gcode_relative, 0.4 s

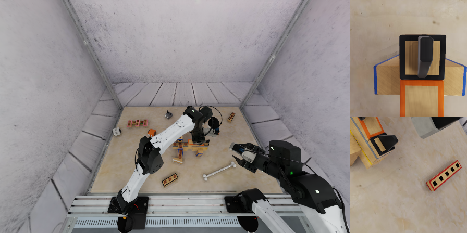R 186 -235 267, 70 32 -64, 70 -50 51, 57. L 302 -84 173, 4 -28 -96, -100 -2 -4, 57. Camera -43 62 784, 65 0 -76, 0 -100 0

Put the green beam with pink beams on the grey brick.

T1 G91 G1 X0.0 Y0.0 Z0.0 A0.0 B0.0 C0.0 S57.6
T2 G91 G1 X20.2 Y47.1 Z26.0 A-0.9 B-0.9 C9.0 S58.0
